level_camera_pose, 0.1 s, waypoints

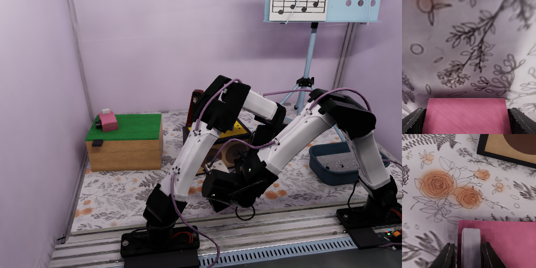R 42 643 719, -37 58 72, 84 -12 53, 16. L 147 665 797, -29 94 -19, 54 0 -84, 52. Camera 688, 0 52 85, 100 -1 0
R510661430463558572584488553016 L537666449471594481554500416052

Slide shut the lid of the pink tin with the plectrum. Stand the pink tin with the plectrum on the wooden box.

R519661435463559572583486554000 L537666449472594481555500417046
